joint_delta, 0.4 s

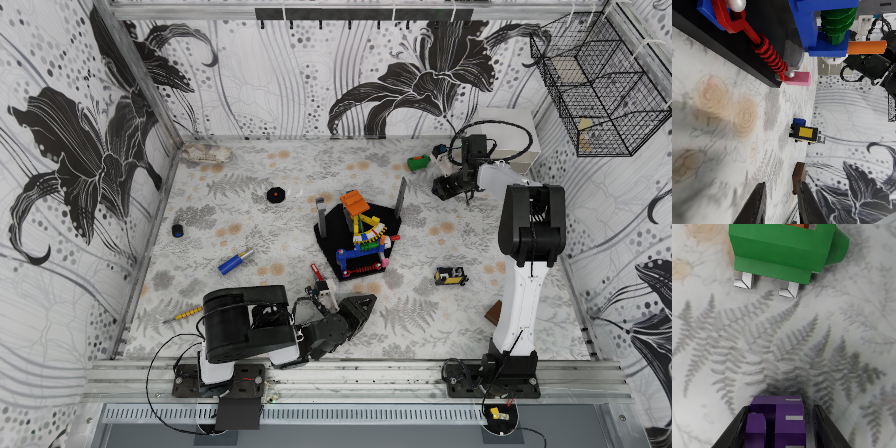R joints 0 131 95 -28 -13 -25, 532 -268 21, 44 23 -87, 46 -89 0, 43. L joints -75 109 18 69 -25 -101, 169 -36 49, 64 -70 -32, 21 -24 95, 20. Camera -125 39 903, 52 1 -86, 0 -100 -1

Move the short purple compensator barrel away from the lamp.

R503501500500500502496 L500500500500500500501
